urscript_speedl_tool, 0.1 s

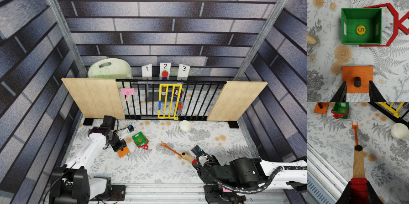R 203 696 215, -40 77 50, 75 -5 66, 23. L -164 810 362, 32 92 23, 56 1 -83, 34. Camera 886, 1 77 64, 100 -1 0

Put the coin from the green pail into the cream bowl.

speedl(in_tool([0.000, 0.000, 0.000, 0.00, 0.00, 0.00]), a=5) # right
rq_move(255) # right
speedl(in_tool([0.068, 0.006, 0.006, -0.02, -0.04, 0.04]), a=5) # left
rq_move(161) # left
